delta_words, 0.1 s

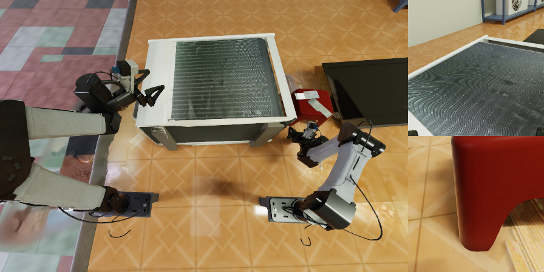R 558 809 335, 9 40 91, 99 8 -13, 92. L -186 402 362, 74 9 67, 67 7 -74, 84. Camera 890, -2 94 34, 100 2 0

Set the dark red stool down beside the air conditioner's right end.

R left 2 up 11 tipaway 1 ccw 2 open 1 L right 0 open 1
